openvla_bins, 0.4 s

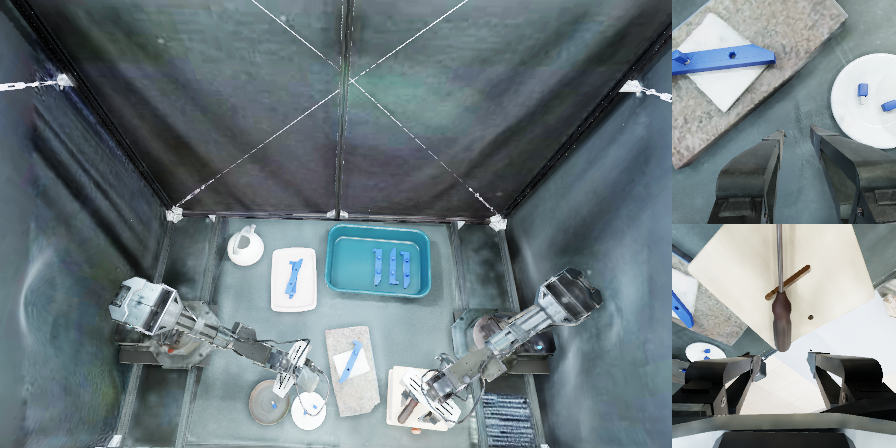R 194 477 979, -26 66 71, 74 61 -29, 46. L -71 436 1108, 53 52 67, -45 84 -30, 18. Camera 1258, 2 -45 -89

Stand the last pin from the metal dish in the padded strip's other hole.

128 128 128 128 128 128 194 102 147 121 154 103 170 75
